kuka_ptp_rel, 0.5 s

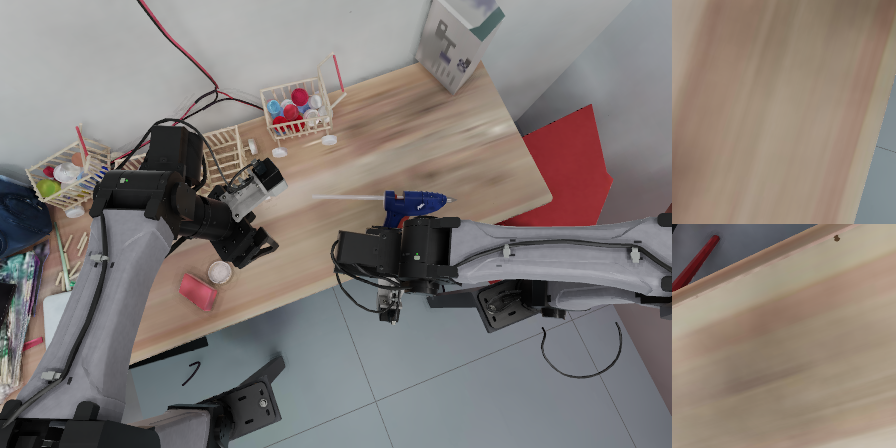R joints 62 91 61 -56 18 -93, 177 -81 88, 30 -9 -95, 42 90 5, 32. L joints -22 98 78 -67 29 46, 265 116 141, -14 -46 -88, -91 -29 29, 69. Camera 104 45 760, 20 -8 -98, -36 -93 0

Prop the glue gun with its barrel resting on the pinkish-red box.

R: PTP_REL {A1 7.68, A2 -0.21, A3 -1.53, A4 0.36, A5 6.24, A6 -4.68}
R: GRIP(20.3)
L: PTP_REL {A1 -4.98, A2 9.70, A3 12.54, A4 -4.77, A5 11.69, A6 -0.42}
L: GRIP(69.3)
